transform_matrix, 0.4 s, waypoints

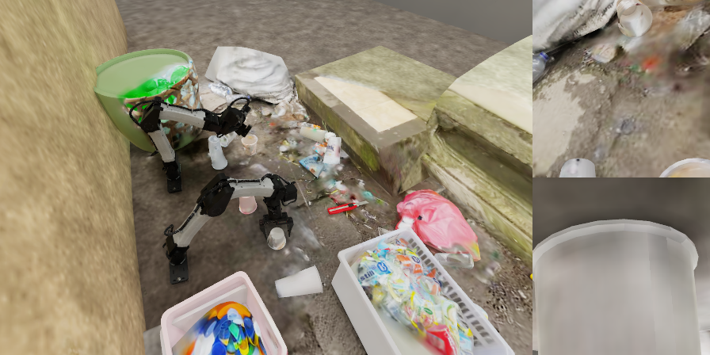R 424 -257 56, -4 -58 -81, 98 -16 7, 94. L 413 323 229, 60 69 -40, 56 -73 -39, 94. Camera 251 -718 1034, 17 62 -77, 96 -27 0
right matrix: 0.176 0.984 -0.038 0.424 0.798 -0.165 -0.579 -0.257 -0.576 0.071 -0.814 0.056; gripper: 0.094
left matrix: 0.563 0.565 0.603 0.413 -0.009 -0.726 0.688 0.323 0.826 -0.393 -0.404 0.229; gripper: 0.094

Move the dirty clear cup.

right matrix: 0.483 0.874 0.055 0.426 0.796 -0.412 -0.443 -0.291 -0.365 0.257 -0.895 0.116
left matrix: 0.303 0.757 0.578 0.426 0.104 -0.630 0.770 0.259 0.947 -0.173 -0.270 0.131
